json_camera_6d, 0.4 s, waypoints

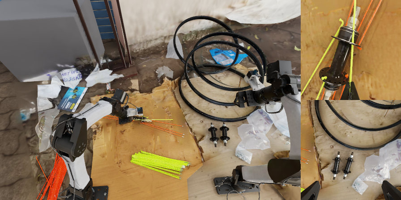R 435 7 681, 0 21 98, 100 -8 1, 95. L -117 120 919, 38 43 82, 11 86 -50, 3. Camera 838, -3 -64 -77
{"right": {"position": [0.435, 0.007, 0.681], "rotation": [-0.083, -0.975, 0.207, 0.997, -0.082, 0.013], "gripper": 0.095}, "left": {"position": [-0.117, 0.120, 0.919], "rotation": [0.918, -0.278, -0.283, 0.106, 0.860, -0.499], "gripper": 0.003}}

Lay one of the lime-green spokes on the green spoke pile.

{"right": {"position": [0.435, 0.007, 0.681], "rotation": [-0.083, -0.975, 0.207, 0.997, -0.082, 0.013], "gripper": 0.095}, "left": {"position": [-0.286, 0.110, 0.917], "rotation": [0.856, -0.396, -0.331, 0.107, 0.764, -0.636], "gripper": 0.000}}
